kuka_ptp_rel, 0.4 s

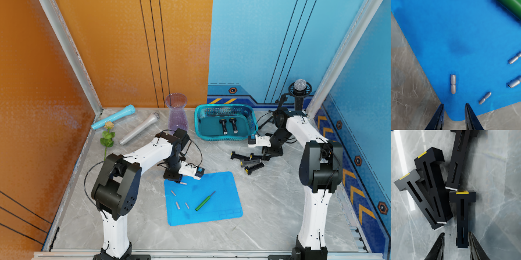R joints 0 129 107 -69 -15 -84, 429 -260 48, -1 25 -97, 100 -9 -4, 29. L joints -27 111 81 -59 8 75, 310 120 48, -4 -13 -99, -98 22 1, 27. Camera -132 55 900, 64 0 -77, 0 -100 1

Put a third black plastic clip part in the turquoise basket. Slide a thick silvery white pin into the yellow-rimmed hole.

R: PTP_REL {A1 0.04, A2 0.89, A3 -1.20, A4 1.78, A5 0.16, A6 -0.40}
R: GRIP(30.5)
L: PTP_REL {A1 -0.12, A2 0.05, A3 -1.88, A4 2.70, A5 -0.28, A6 -0.22}
L: GRIP(27.1)
